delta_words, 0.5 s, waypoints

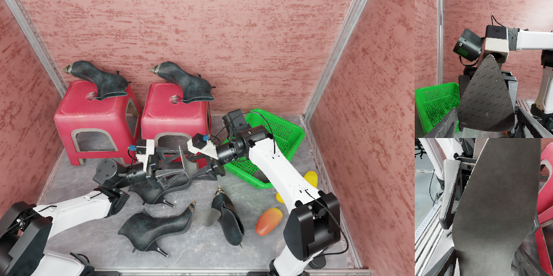R -42 619 388, -89 43 -16, -17 1 98, 65. L -74 588 386, 96 -21 18, 15 -14 -98, 71. Camera 891, 1 78 63, 100 -1 0

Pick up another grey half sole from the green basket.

R right 0 tipaway 0 close 5 L away 1 tipaway 0 close 11
